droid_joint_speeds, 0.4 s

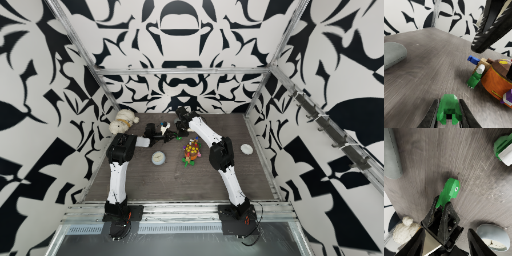R joints 33 135 130 -60 -9 110, 451 24 125, 26 36 -90, -92 -20 -34, 54. L joints -10 137 77 41 67 1, 479 60 57, 20 -97 -16, -92 -24 30, 23. Camera -54 -57 801, 63 -1 -78, -1 -100 1

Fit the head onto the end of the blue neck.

[0.00, 0.00, 0.01, -0.01, -0.01, -0.01, 0.40, 0.01, 0.01, -0.17, 0.44, 0.07, 0.27, 1.00]
